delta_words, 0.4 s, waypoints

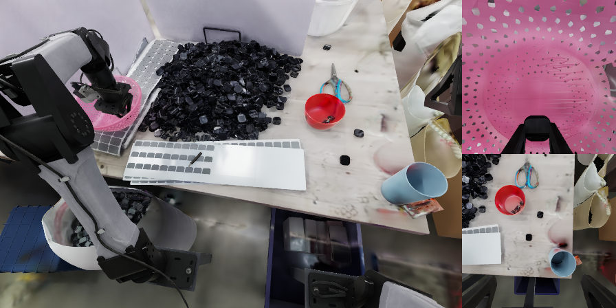R 313 243 189, 8 88 47, 99 -1 -15, 92. L -385 501 403, -16 99 1, 18 2 98, 26. Camera 553, -7 90 44, 100 8 0

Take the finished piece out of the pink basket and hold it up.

R close 59 L right 2 up 53 near 2 tipaway 2 tipleft 1 close 11
